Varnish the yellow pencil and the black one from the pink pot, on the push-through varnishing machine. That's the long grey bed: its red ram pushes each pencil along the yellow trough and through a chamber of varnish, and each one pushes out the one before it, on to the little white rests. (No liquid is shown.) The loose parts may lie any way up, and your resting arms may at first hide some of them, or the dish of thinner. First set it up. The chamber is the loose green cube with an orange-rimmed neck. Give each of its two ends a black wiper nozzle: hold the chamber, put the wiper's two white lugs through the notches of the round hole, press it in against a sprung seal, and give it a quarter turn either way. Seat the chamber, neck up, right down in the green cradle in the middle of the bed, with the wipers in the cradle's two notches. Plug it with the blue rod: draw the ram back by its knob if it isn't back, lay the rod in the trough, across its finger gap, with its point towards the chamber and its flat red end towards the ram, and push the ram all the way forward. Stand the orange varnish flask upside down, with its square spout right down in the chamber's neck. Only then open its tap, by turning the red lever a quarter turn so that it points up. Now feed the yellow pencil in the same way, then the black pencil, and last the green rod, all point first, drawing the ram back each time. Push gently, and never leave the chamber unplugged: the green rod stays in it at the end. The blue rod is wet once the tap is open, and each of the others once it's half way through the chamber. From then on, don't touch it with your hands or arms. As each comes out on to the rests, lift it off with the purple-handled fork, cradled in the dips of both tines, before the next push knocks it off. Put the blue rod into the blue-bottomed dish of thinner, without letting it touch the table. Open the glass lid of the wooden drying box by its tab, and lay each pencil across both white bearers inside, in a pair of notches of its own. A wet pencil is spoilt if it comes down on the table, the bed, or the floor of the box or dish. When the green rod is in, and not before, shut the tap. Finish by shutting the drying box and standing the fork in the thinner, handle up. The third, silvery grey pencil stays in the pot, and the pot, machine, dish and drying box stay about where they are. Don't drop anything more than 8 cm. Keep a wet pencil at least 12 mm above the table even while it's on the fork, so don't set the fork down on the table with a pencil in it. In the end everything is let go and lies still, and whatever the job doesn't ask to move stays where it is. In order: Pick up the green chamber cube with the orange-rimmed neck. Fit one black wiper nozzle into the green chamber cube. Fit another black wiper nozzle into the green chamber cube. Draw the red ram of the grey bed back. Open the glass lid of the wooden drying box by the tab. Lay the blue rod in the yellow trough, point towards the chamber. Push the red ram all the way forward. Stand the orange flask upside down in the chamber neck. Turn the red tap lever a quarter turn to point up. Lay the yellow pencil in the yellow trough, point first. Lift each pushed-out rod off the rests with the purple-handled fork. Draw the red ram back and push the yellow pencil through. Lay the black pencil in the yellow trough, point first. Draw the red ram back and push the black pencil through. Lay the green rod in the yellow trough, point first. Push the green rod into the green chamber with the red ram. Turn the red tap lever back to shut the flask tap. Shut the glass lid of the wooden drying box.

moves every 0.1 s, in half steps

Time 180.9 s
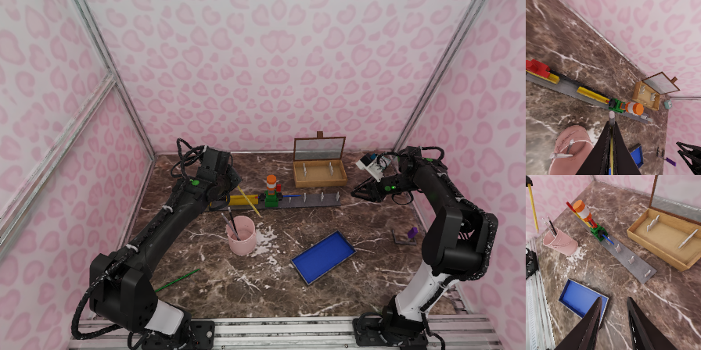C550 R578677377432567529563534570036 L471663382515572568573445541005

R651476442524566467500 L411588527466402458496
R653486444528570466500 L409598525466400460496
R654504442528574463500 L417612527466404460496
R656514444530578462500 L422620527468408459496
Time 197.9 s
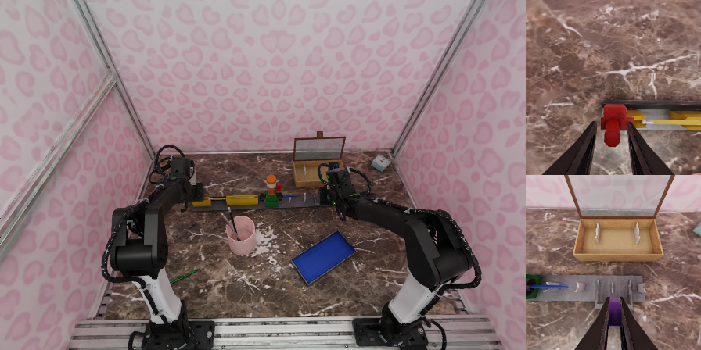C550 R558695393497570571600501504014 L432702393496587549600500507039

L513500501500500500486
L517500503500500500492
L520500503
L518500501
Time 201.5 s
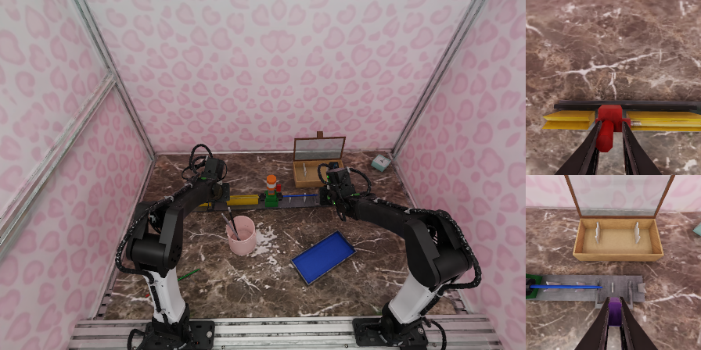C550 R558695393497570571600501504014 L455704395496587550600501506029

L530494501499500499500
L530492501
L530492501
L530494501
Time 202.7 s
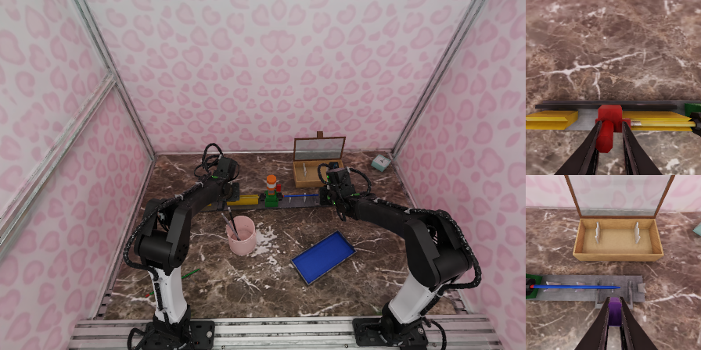C550 R558695393497570571600501504014 L464704395496587549600501506029

L530494501
L527494501
L527492501
L530492501
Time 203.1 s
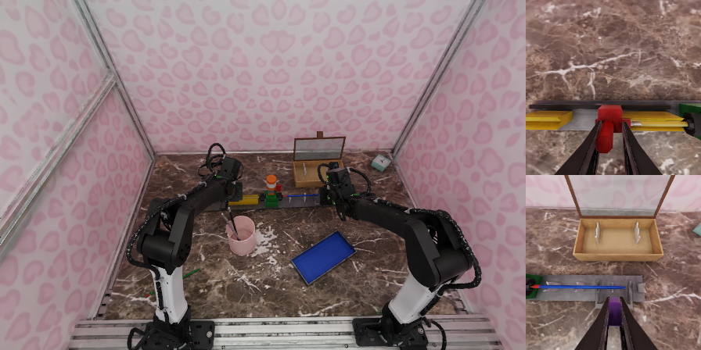C550 R558695393497570571600501504014 L466704395496587549600501506029

L530494501
L531494503
L530494501
L530494501
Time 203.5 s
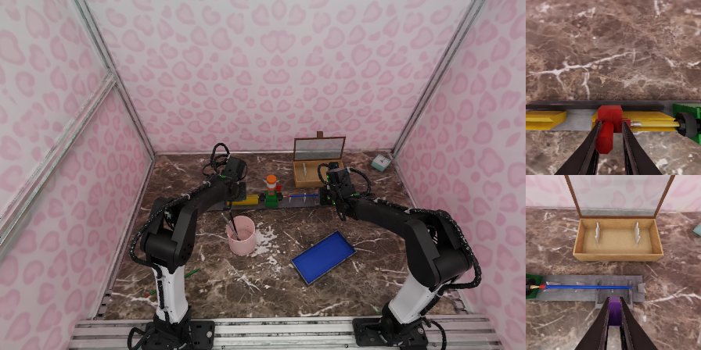C550 R558695393497570571600501504014 L470704395496587549600501506029

L530494501
L530494501
L530494501
L530494501
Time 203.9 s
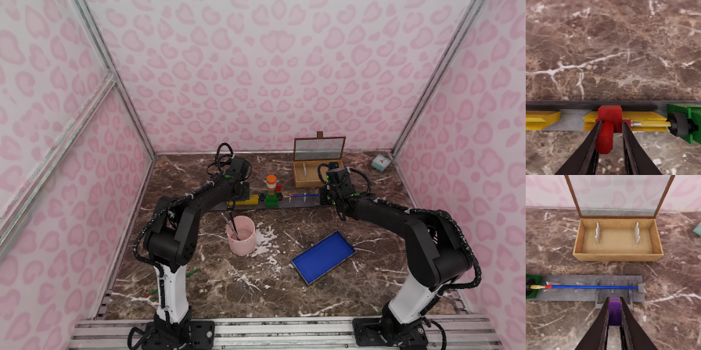C550 R558695393497570571600501504014 L473704396496587549600501506029

L530494501
L527494501
L527494501
L528494500
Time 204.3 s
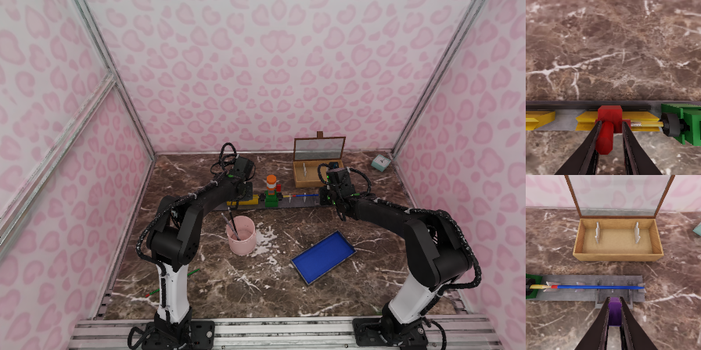C550 R558695393497570571600501504014 L475704396496587549600501506029

L530494501
L531494500
L530494501
L528494500
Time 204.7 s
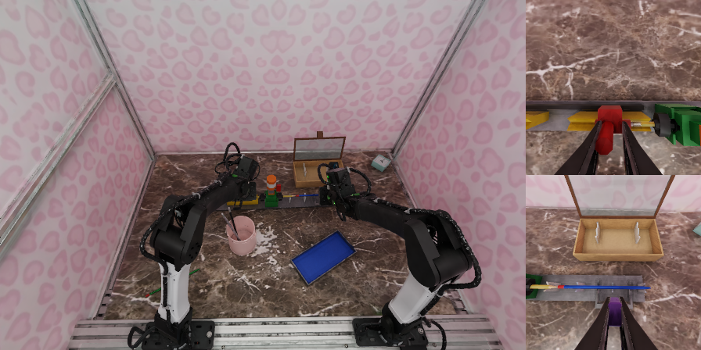C550 R558695393497570571600501504014 L479704396496587549600501506029

L528494500
L528494500
L525494500
L525494500
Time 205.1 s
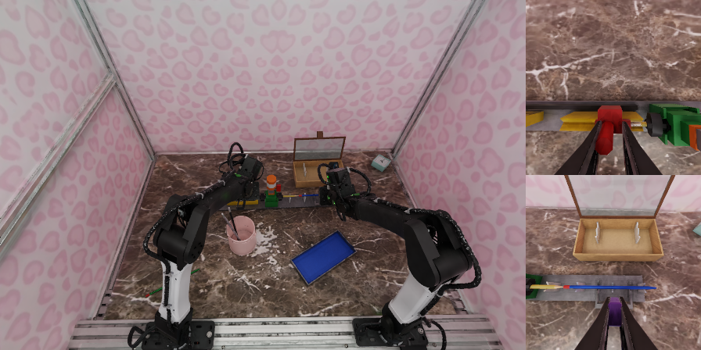C550 R558695393497570571600501504014 L481704396496587549600501506029

L525494500
L524494499
L521494499
L516494499
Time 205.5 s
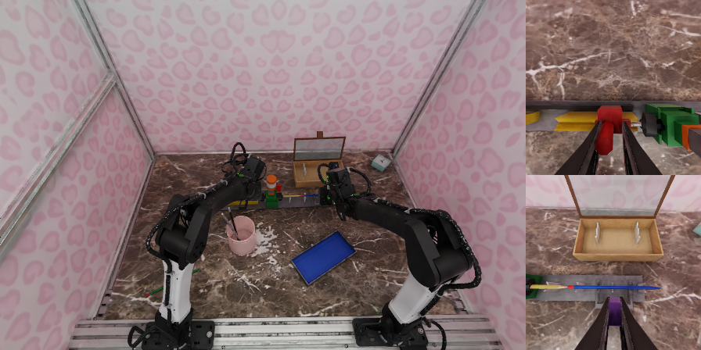C550 R558695393497570571600501504014 L483704396496587549600501506029

L513494499
L513494499
L513494499
L513494499
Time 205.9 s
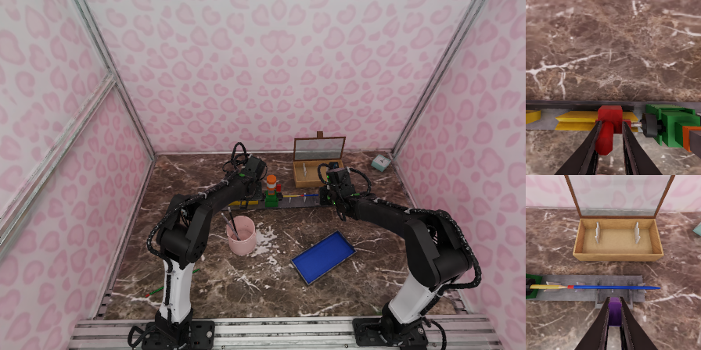C550 R558695393497570571600501504014 L483704396495587549600502507029

L513494499
L513494499
L511494500
L511494500
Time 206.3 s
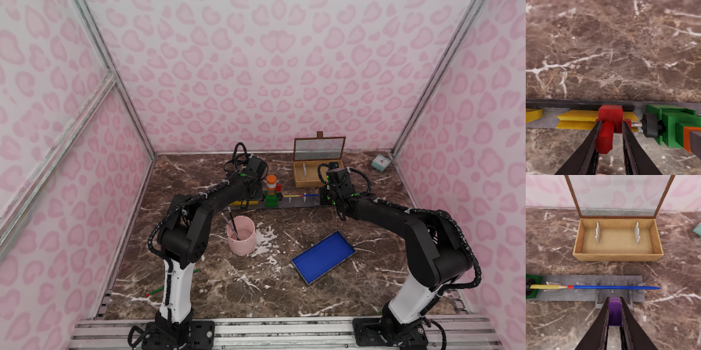C550 R558695393497570571600501504014 L483704396493587549600503508029

L511494500
L510496501
L510496501
L510496501
L510496501
L510496501
L510496501
L510496501
L510496501
L510496501
L500500500500500500500
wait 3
R500498500 L497500500
R500494500499500501490 L494500500
R503484500 L486498500500500497500
R503472500497498503490 L477496500
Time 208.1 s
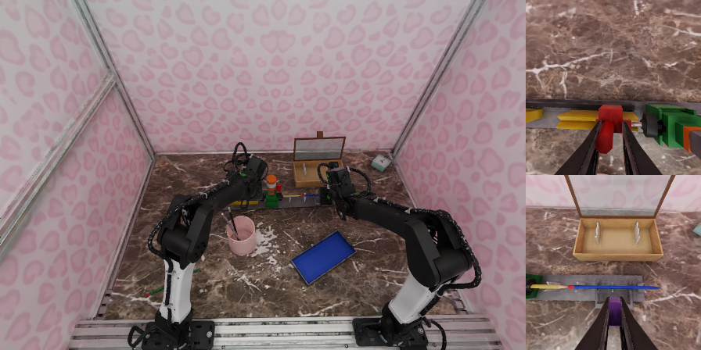C550 R558695393497571571600500504014 L483704396493587549600503508029

R504456499497498503490 L463498500501502496500
R506442497497500503490 L451498499
R501438482496496501490 L425500499
R500442466496492501490 L400500499
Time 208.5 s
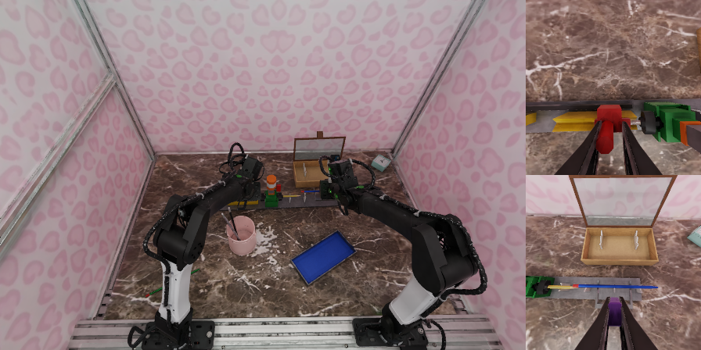C550 R557686392495571571600502506014 L482704396501587549600497503029

R499464434494486500490 L373500494500494506500
R496480414496480499490 L352498496501492510500
R490506391494472497490 L342496494501492513500
R487526380492468497490 L337496493503492514500
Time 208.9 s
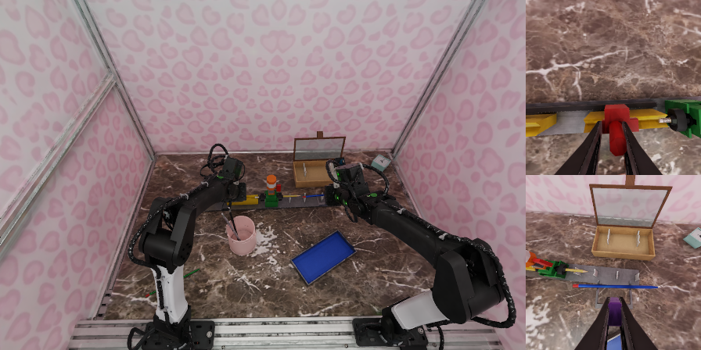C550 R557679382489569571599502513014 L471705395505588548600494502029

R486538376492466497490 L337496493503492514500
R486538378494466497490 L337496490501492516500
R485538380494466497490 L346494490501492516500
R485540383496466499490 L352496487501492516500
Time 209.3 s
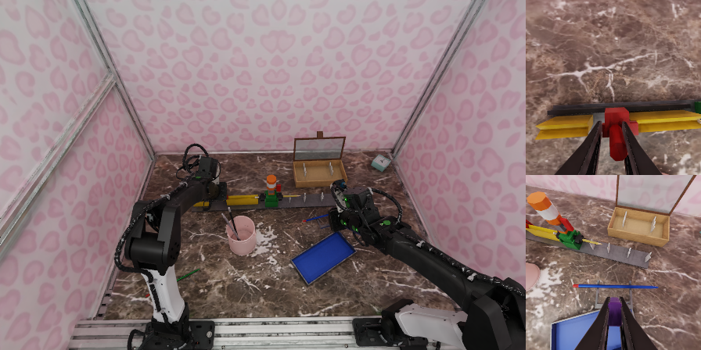C550 R554683361477570567595502531014 L452704396505587549600493502029

R485546383494466497490 L364494483501492516500
R486552381494466497490 L374494482500492514500
R489554393493470496490 L388492482499490516500
R493554405492474497490 L398492480499490516500
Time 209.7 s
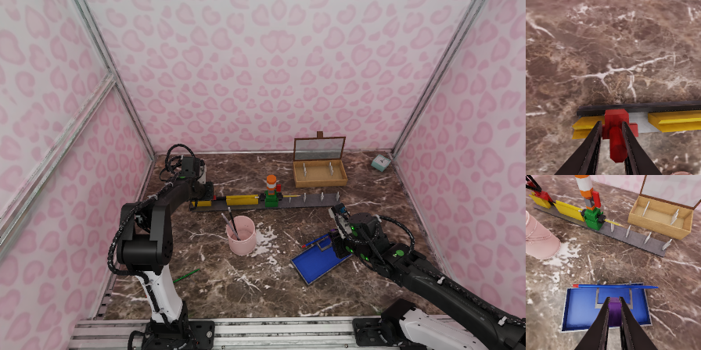C550 R552686345467569564589501545014 L442704396505587550600493502029

R497546435492482497490 L414492479499490516500
R500542455492488497490 L421492477497490514500
R501534473493494496490 L429494477497488514500
R501528482493496496490 L434494479497488514500
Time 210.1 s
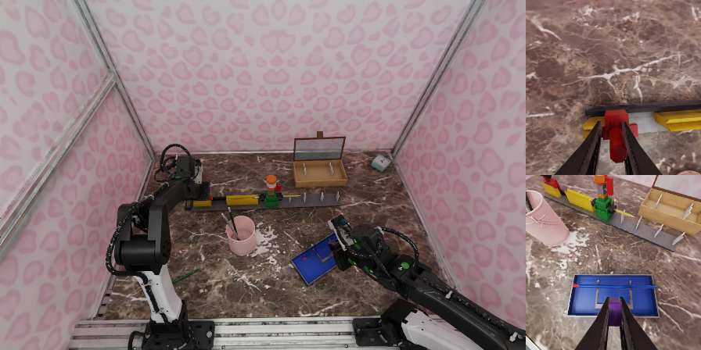C550 R552690337462570561585501552014 L439703396505586550600494500029

R501524487494498497490 L436494479497486514500
R501522490494498497490 L435494477497486514500
R503522492494498497490 L436494479497486514500
R503522492494500497490 L436494479497486514500
R503522492494500497490 L436494479497486514500
R503522492494500497490 L436494479497486514500
R504522493494500497490 L436494479497484514500
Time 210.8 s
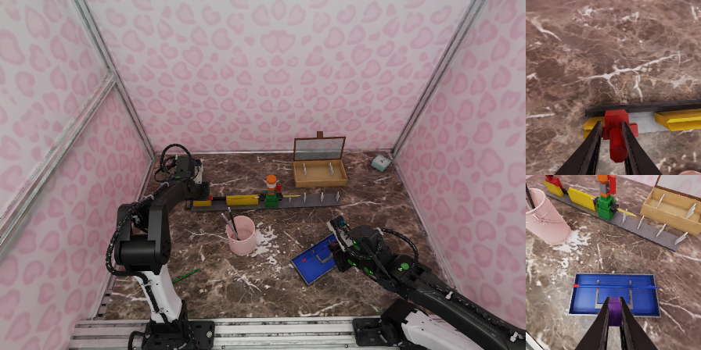C550 R551690336462570560585501553014 L438703396505586550600494500029

R504522493494500497490 L436494479499484513500
R504518496 L436494479499484513500
R503514497 L436494479499484513500
R503514497 L436496479497484514500
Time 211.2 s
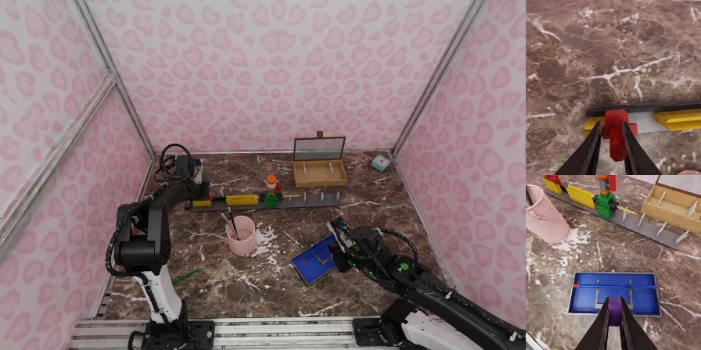C550 R551691336462571559585501553014 L438703396505586550600494500029

R503514497 L438498477496486513500
R503514497 L445500479496486513500
R501514496 L453504479496488513500
R501510496 L456504479494490511500
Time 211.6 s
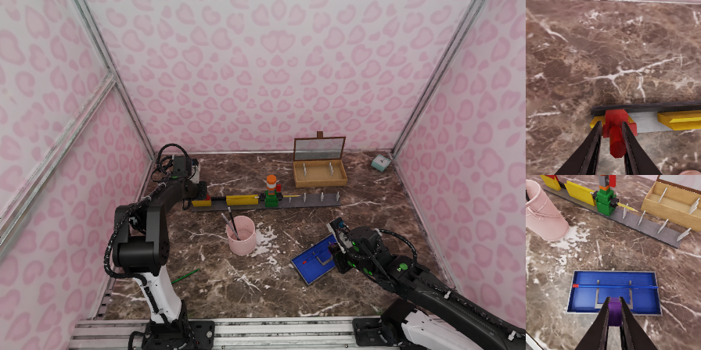C550 R552692336462572559585501553014 L436702396504586551600494501029

R500504497 L456504479494490511500
L456504479494490511500
L456506479494490511500
L456504479494490511500
L456504479494490511500
L456504479494490511500
L456504479494490511500
L456504479494490511500
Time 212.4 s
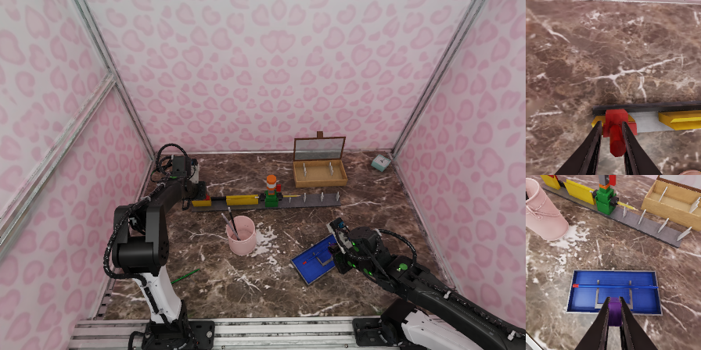C550 R552692336463572558585501553014 L435702396503586551600495502029

L460506480494490511500
L475508483494492508500
L487510487494496506500
L494510489494498503500
